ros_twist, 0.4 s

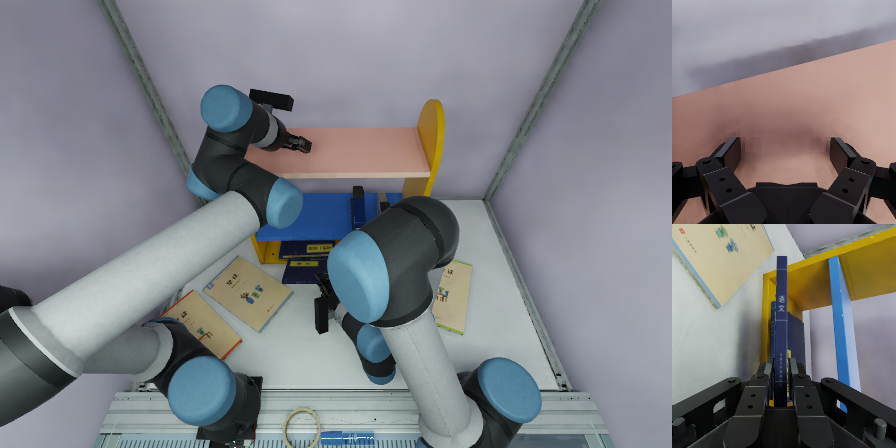R 306 84 116, 78 47 -41, 47 0 88, 12. L 519 153 432, 65 -23 -73, -33 -94 0, 78. Camera -133 32 898, 64 1 -77, 0 -100 -1

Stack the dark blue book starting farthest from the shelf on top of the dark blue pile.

right_twist: {linear: {x: 0.023, y: 0.048, z: -0.024}, angular: {x: 0.01, y: -0.19, z: 0.00}}
right_gripper: {position: 0.000}
left_twist: {linear: {x: 0.000, y: 0.000, z: 0.000}, angular: {x: 0.00, y: 0.00, z: 0.00}}
left_gripper: {position: 0.078}
